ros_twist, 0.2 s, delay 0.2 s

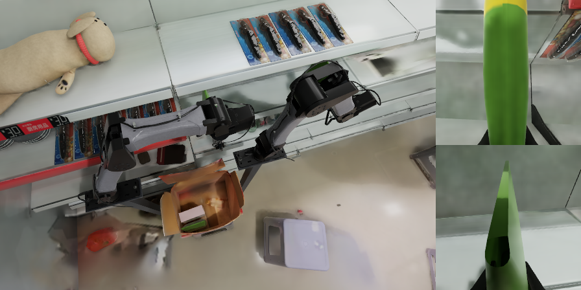R 189 -613 138, 97 -9 -21, -10 -99 -2, 28. L 150 -131 198, 76 -3 -65, 0 100 -4, 17. Camera -233 -52 816, 37 -10 -92, -27 -96 0

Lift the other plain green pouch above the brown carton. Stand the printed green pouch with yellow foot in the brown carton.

right_twist: {linear: {x: 0.000, y: 0.000, z: 0.000}, angular: {x: 0.00, y: 0.00, z: 0.00}}
right_gripper: {position: 0.000}
left_twist: {linear: {x: -0.128, y: 0.040, z: -0.007}, angular: {x: -0.30, y: 0.31, z: 0.22}}
left_gripper: {position: 0.000}
